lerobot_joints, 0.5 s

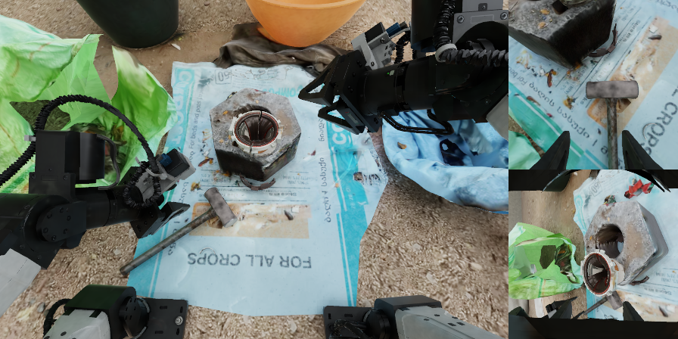R joints 6 76 72 -48 -36 33, 323 -97 261, 43 63 -64, -6 -69 -72, 51. L joints -1 48 34 -46 26 47, 207 152 130, 43 -45 -78, -80 -59 -10, 49. Camera 36 -17 556, 48 5 -88, 4 -100 -3
{"right_j1.pos": 6.1, "right_j2.pos": 76.1, "right_j3.pos": 71.7, "right_j4.pos": -47.6, "right_j5.pos": -35.6, "right_j6.pos": 33.0, "right_grip.pos": 55, "left_j1.pos": -1.2, "left_j2.pos": 48.5, "left_j3.pos": 34.2, "left_j4.pos": -46.2, "left_j5.pos": 26.0, "left_j6.pos": 47.4, "left_grip.pos": 52}

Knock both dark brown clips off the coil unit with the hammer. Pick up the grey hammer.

{"right_j1.pos": 6.1, "right_j2.pos": 76.1, "right_j3.pos": 71.7, "right_j4.pos": -47.5, "right_j5.pos": -35.6, "right_j6.pos": 33.0, "right_grip.pos": 55, "left_j1.pos": -1.1, "left_j2.pos": 49.2, "left_j3.pos": 31.7, "left_j4.pos": -50.7, "left_j5.pos": 22.5, "left_j6.pos": 47.2, "left_grip.pos": 53}
